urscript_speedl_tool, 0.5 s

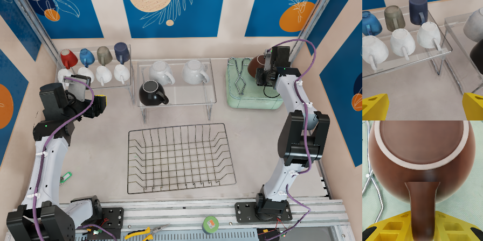R 340 800 655, 5 78 62, 100 0 -7, 16. L -308 703 495, 20 51 84, 97 -1 -23, 70. Camera 964, 0 87 49, 100 0 0

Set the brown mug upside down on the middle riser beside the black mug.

speedl(in_tool([0.001, 0.001, 0.013, 0.00, -0.01, 0.00]), a=5) # right
rq_move(255) # right
speedl(in_tool([0.000, 0.000, 0.000, 0.00, 0.00, 0.00]), a=5) # left
rq_move(63) # left
